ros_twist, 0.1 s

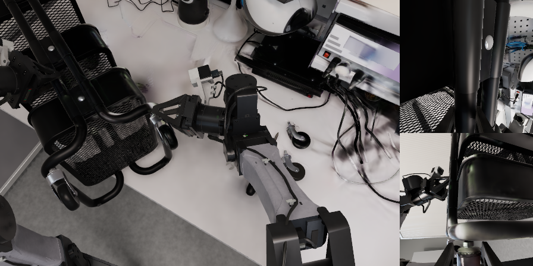R 352 142 360, -6 98 -19, 22 -17 -96, 35. L 349 398 371, 65 -29 -71, 58 -42 70, 23. Camera 70 -39 969, 39 13 -91, 32 -95 0

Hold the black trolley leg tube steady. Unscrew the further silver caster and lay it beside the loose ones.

right_twist: {linear: {x: -0.002, y: 0.000, z: 0.003}, angular: {x: 0.00, y: 0.00, z: 0.00}}
right_gripper: {position: 0.000}
left_twist: {linear: {x: 0.000, y: 0.000, z: 0.000}, angular: {x: 0.00, y: 0.00, z: 0.00}}
left_gripper: {position: 0.000}
